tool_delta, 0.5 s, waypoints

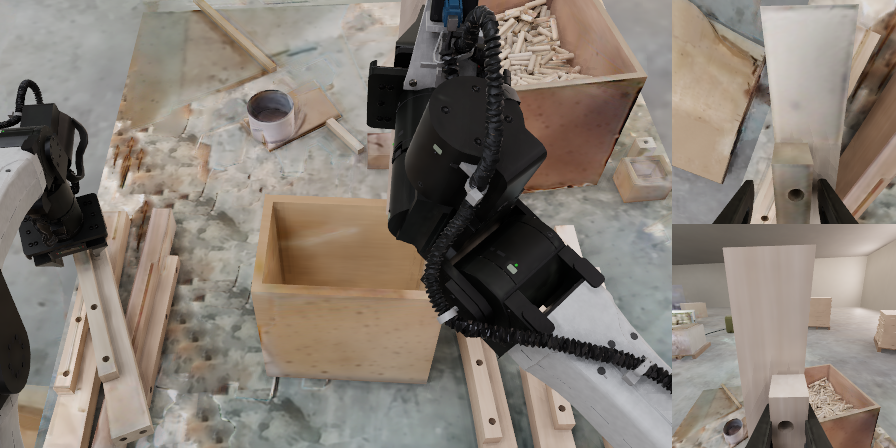R 83 346 466, 10 -15 98, 99 0 -11, 19. L -360 790 540, -9 99 13, 92 3 38, 45. Camera 882, 0 80 60, 100 0 0

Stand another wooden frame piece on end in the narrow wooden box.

R483503496497501501481 L505503501499502500499
